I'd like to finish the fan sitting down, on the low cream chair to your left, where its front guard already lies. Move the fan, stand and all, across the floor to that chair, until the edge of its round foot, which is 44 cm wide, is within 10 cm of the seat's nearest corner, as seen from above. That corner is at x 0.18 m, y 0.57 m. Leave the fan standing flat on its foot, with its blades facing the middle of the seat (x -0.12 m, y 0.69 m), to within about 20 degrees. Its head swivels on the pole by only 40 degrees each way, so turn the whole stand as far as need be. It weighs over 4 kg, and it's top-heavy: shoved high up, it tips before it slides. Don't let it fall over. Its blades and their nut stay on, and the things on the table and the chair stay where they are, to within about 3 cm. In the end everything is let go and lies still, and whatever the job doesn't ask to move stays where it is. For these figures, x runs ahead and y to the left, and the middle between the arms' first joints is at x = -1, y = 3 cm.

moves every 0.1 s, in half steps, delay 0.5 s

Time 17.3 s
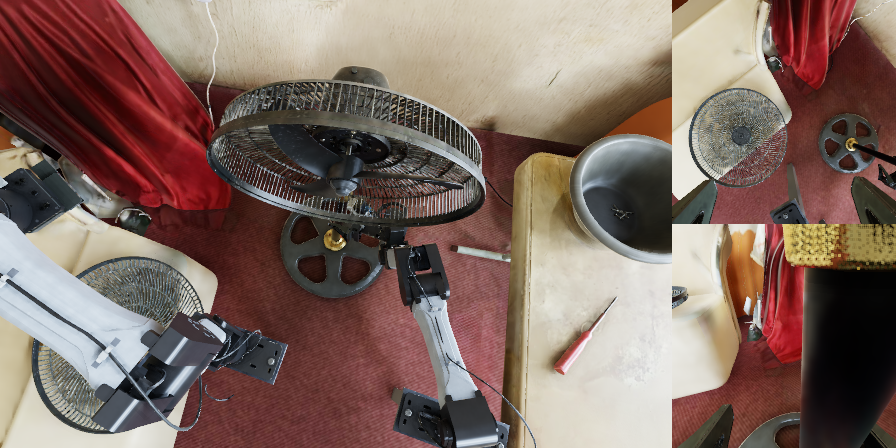C570 R499756350407509537537507592079 L388626300469586540576498565092

R509466529507504501500
R509466529507506501500
R509466529507506501500
R509466529507506501500
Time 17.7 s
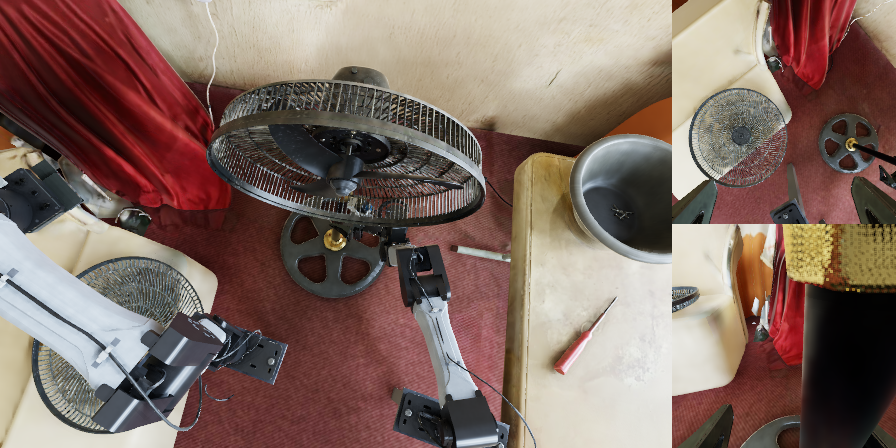C570 R499756350406508534535506593079 L388626300469586540576498565092

R509466529507506501500
R509466529505506502500
R509466529505506502500
R508466527507506501500
R508466527507506501500
R508466527505506502500
R508466527505506502500
R508466527505506502500
R508466527505506502500
R508466527505506502500
R508468527505506502500
R508472527505506502500
R507472526505506502500
R507472526505506502500
R507474526505506502500
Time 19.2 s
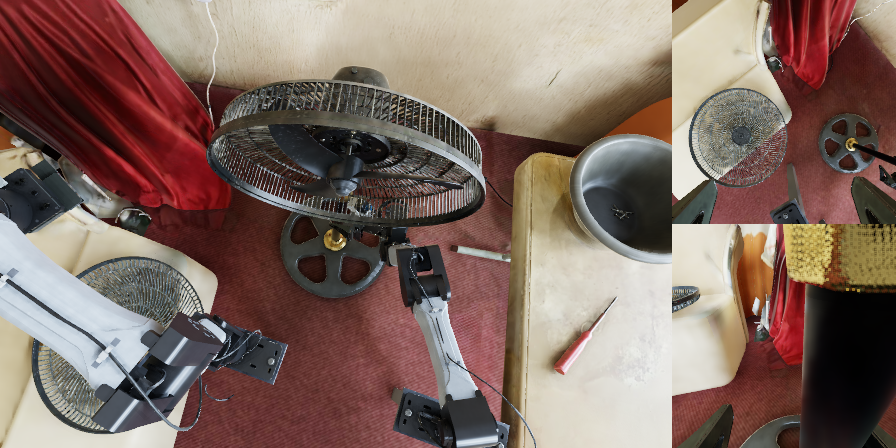C570 R499756350406508534534506594079 L388626300469586540576498565092

R507476526504506500500
R509476525504506500500
R520484516505506502500
R531494506505504502500
R529494516
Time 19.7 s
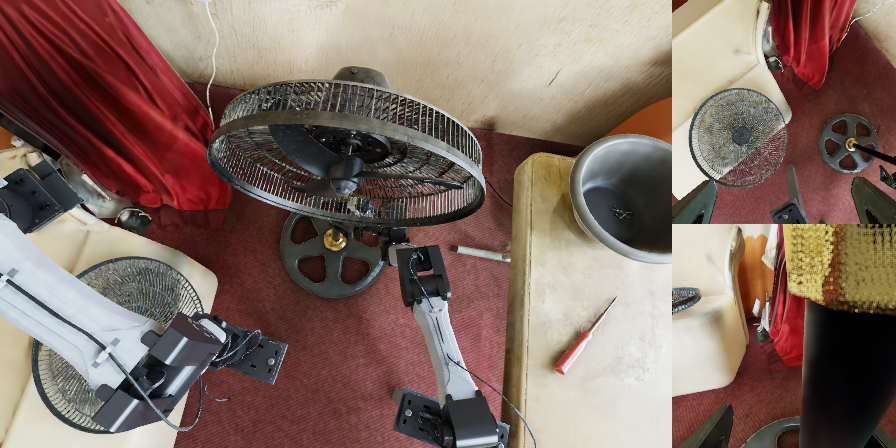C570 R498755350406507534534506594079 L388626300469586540576498565092

R529494528
R524496528
R519506522500508500500
R516520509496508500500
R517528502493508499500
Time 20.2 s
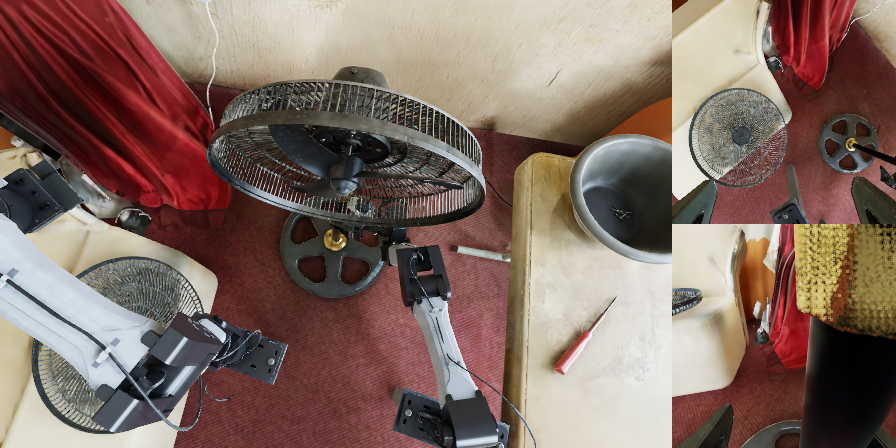C570 R499754350406506533533503594079 L388626300469586540576498565092

R516538496490508499500
R517542493488508500500
R517542493488508500500
R517542493488508500500
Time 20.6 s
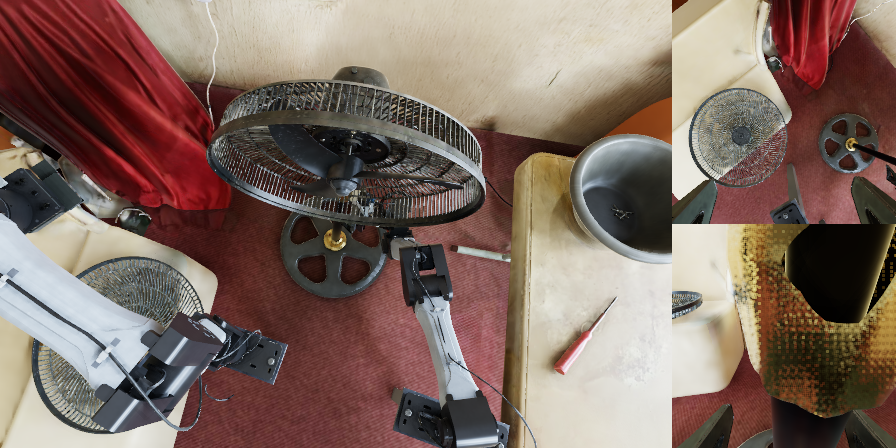C570 R499748355405503532532499595079 L388626300469586540576498565092

R517542493490508499500
R517542493490508499500
R517540493490508499500
R515534494492506498500
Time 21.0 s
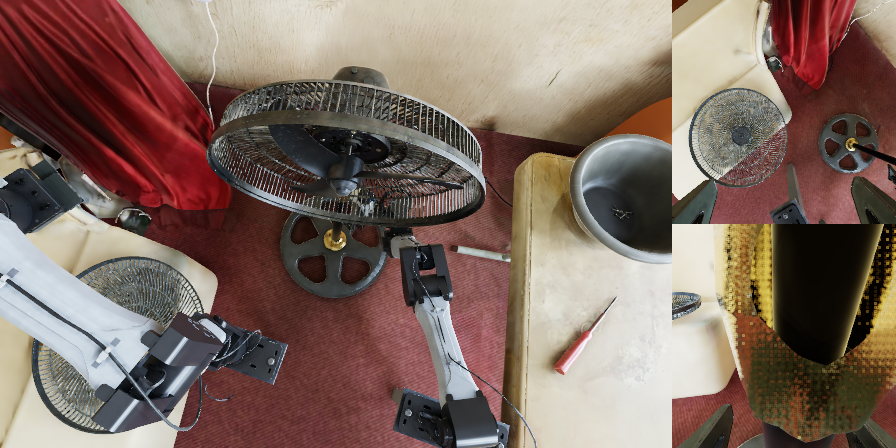C570 R499748355405503532532499595079 L388626300469586540576498565092

R515532494492506498500
R515532494493506499500
R514530497495506498500
R514530497495508498500
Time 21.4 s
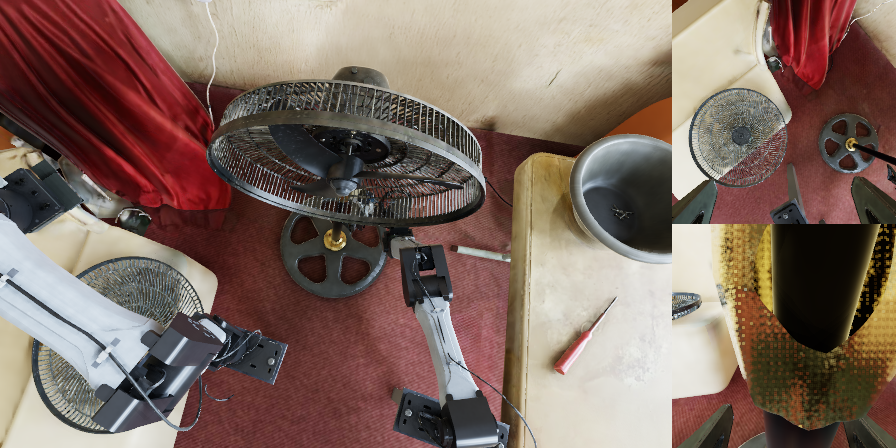C570 R500749355405504532532500595079 L388626300469586540576498565092

R514530497495508498500
R515530494495506498500
R515530494493506499500
R513530495493506499500
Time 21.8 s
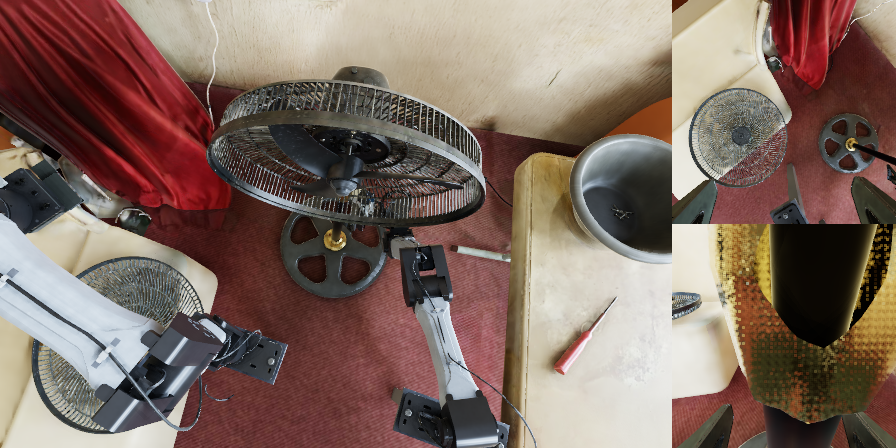C570 R500749355405504532532501595079 L388626300469586540576498565092

R515530494495506498500
R513530495495508498500
R513530495495508498500
R515532494495506498500
R515530494495506498500
R515530494495506498500
R515530494495506498500
R520534496495506498460
R523536496495508498460
R526538497495508498460
R525536496495508498460
R522536490495504498469
R520536491495504498469
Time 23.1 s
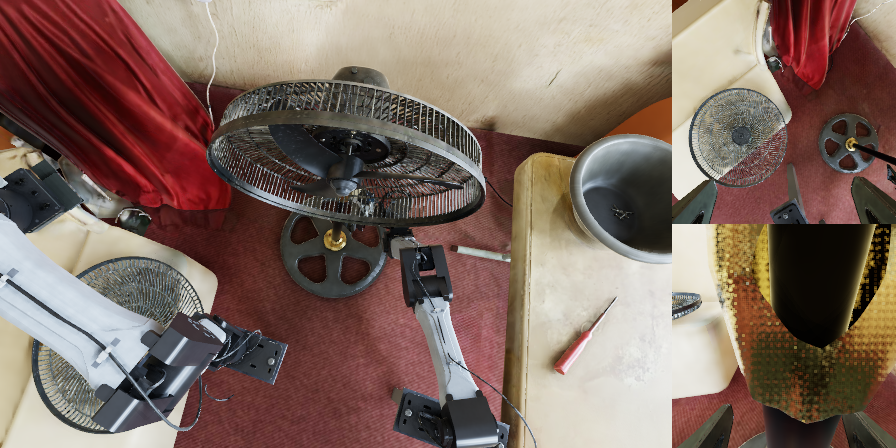C570 R500749355405504532532501595058 L388626300469586540576498565092

R520534491495504498469
R520534491495504498490
R520536491495504498490
R520536491495504498490
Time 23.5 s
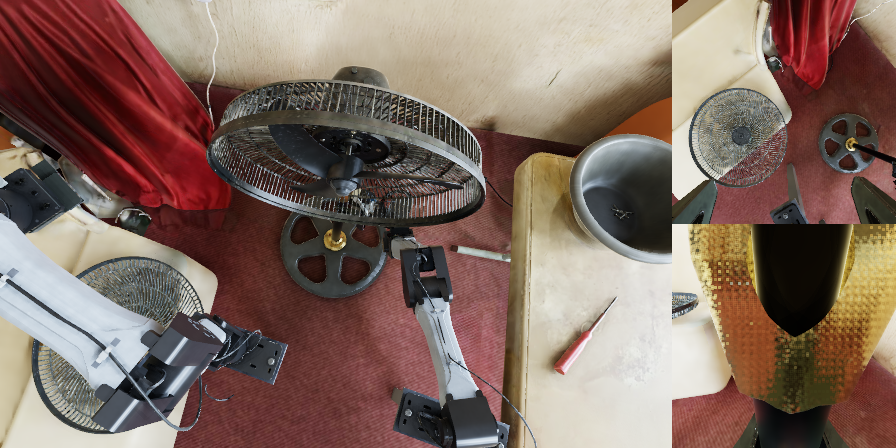C570 R500749356406504533533501594032 L388626300469586540576498565092

R520536491494506497490
R522536490494506497490
R522536490494506497490
R522536490494506497490
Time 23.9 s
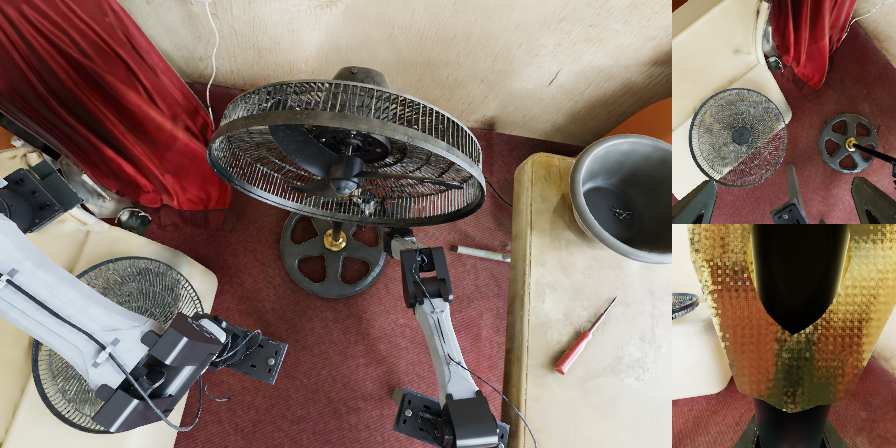C570 R500749356406503533533501594032 L388626300469586540576498565092

R520536491494506497490
R522536490494506497490
R510502506502504499490
R498468522507504501490
R485428535515504503490
R473390551525504504490
R461362558532504505490
R452332570539506508490
R439320572540510510490
R427308574542514511490
R413306575541520512490
R399302573542524514490
R379296571543528515490
R365292569542532518490
R351286561543530520490
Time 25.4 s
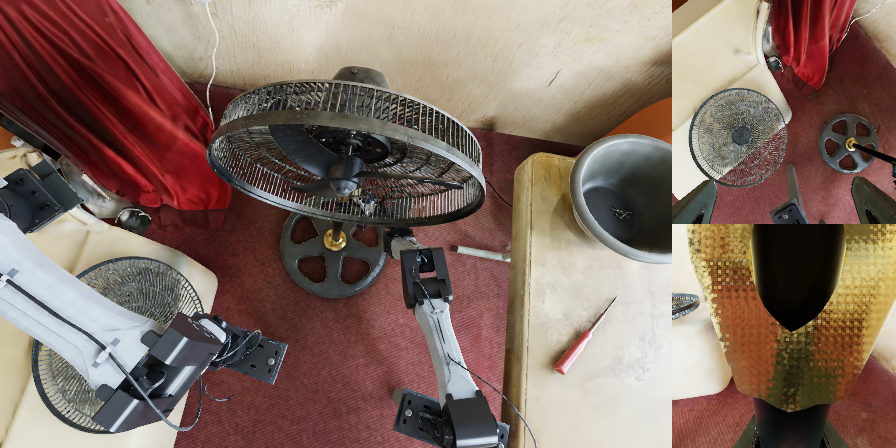C570 R500749356406503534534501594032 L388626300469586540576498565092

R342282552541528521490
R339278547540528524490
R337272543541528525490
R500500500500500500490
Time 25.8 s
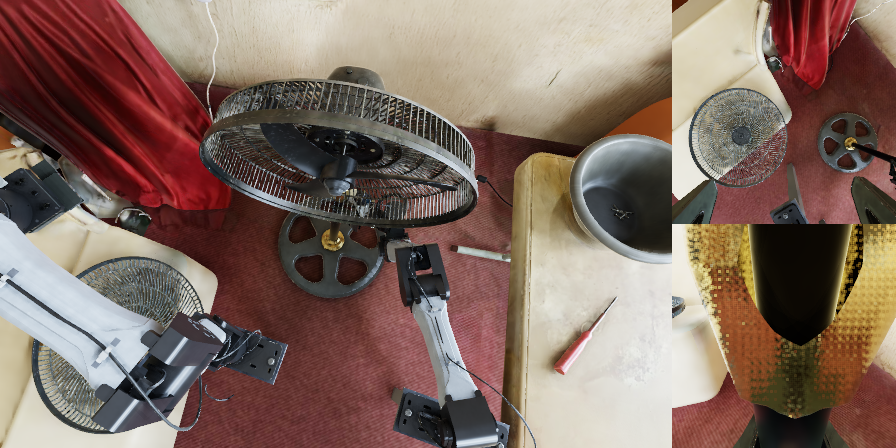C570 R494749356411503545545502589031 L388626300469586540576498565092

R500500500500500500490
R497492499
R489490497
R490490499
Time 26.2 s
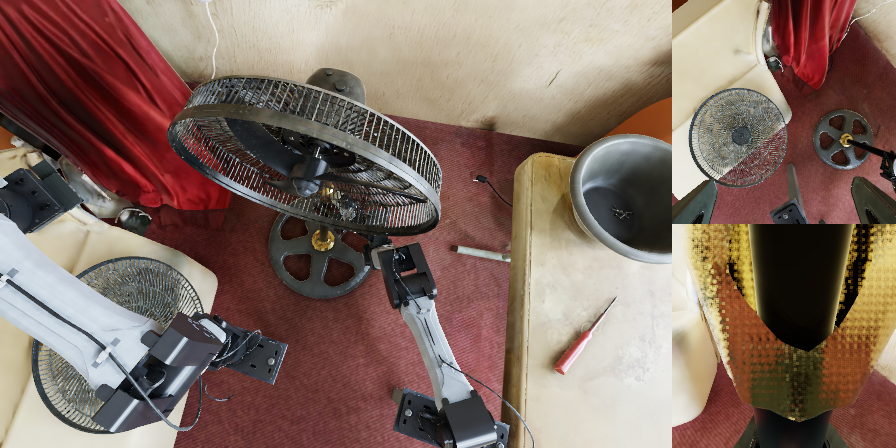C570 R489749355415503553553503585032 L388626300469586540576498565092

R481464508508494502490
R470436516515494506490
R460406527520494507490
R451374536528494510490
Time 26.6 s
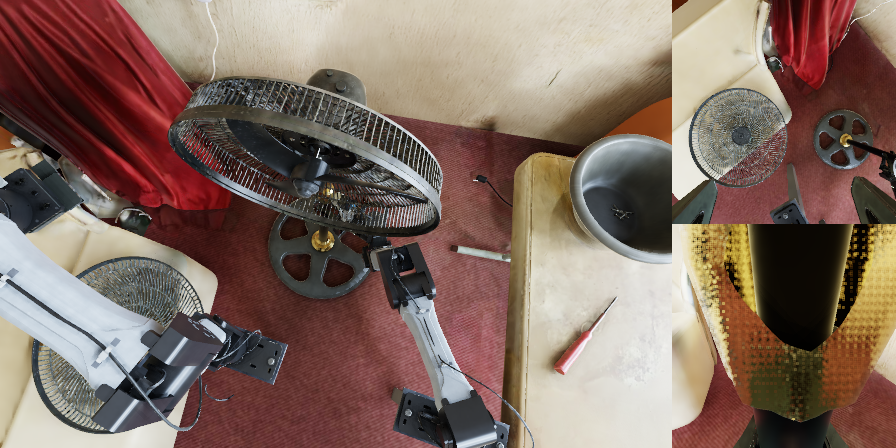C570 R488749355416502555555503584031 L388626300469586540576498565092

R440352540534496511490
R429330546537496514490
R419318544540500515490
R409308543541502516490
R399308541540506519490
R390306540540510519490
R374304532539512522490
R360300524539510522490
R354298520538512523490
R349296516538512523490
R345294512538512525490
R344290510537512526490
R345288507535512526490
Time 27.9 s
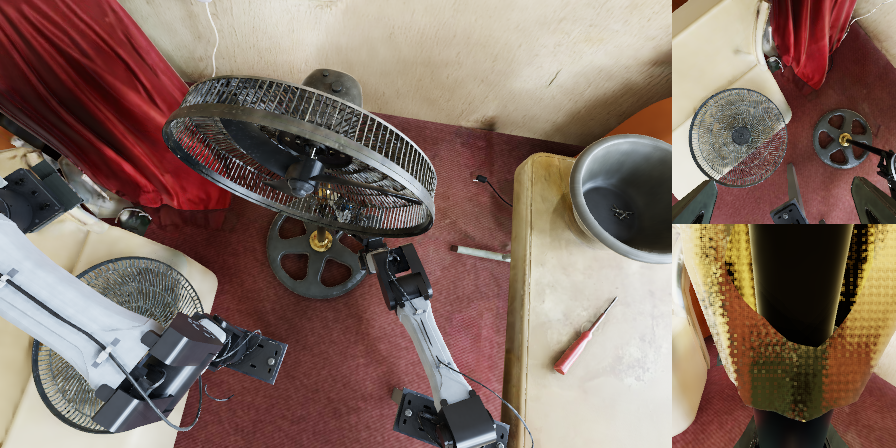C570 R485749355421501561561503579031 L388626300469586540576498565092

R348286505536512528490
R348284505536512528490
R350284505534512529490
R500500500500500500490
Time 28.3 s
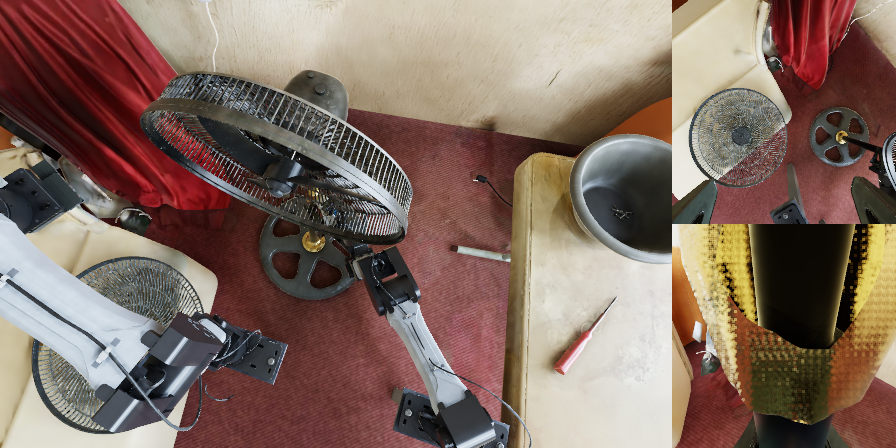C570 R477749354430501571571504570032 L388626300469586540576498565092

R500500500500500500490
R493492499
R486492496
R489492497503496501536
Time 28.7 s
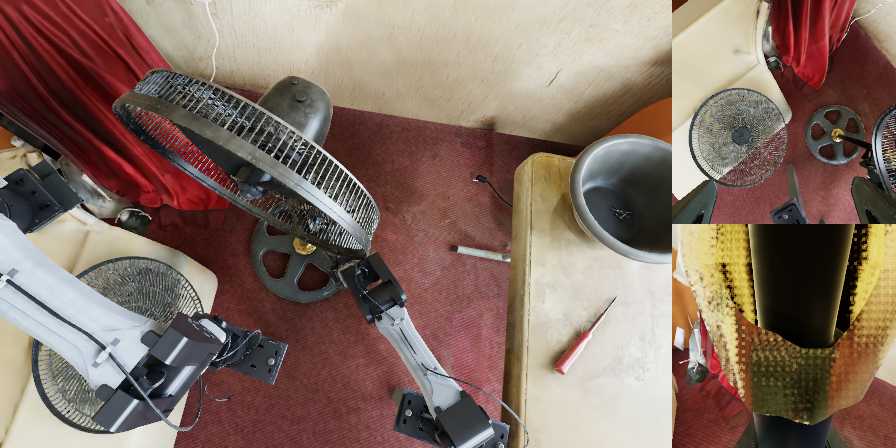C570 R472749352437501578578504563032 L388626300469586540576498565092

R492492498503496501536
R492492498503496501528
R490492499
R492492498
R492492498
